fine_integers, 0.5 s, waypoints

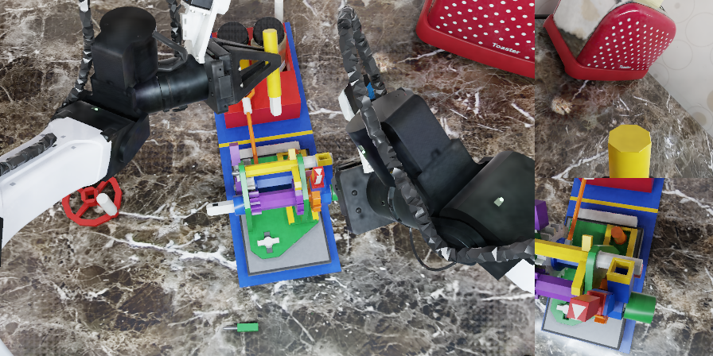R 245 -98 208, 44 28 -85, 35 -93 -13, 39. L 409 2 195, 37 -90 -21, -69 -42 58, 15. Camera 1 -2 853, 36 1 -93, 0 -100 -1
24474,-9772,20838,-27953,-4522,-7354,3905,40927,212,19526,18141,-5011,9372,1520

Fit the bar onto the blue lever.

24706,-9592,21663,-27815,-4406,-7394,3968,34856,-5341,22441,15105,-6217,8773,0
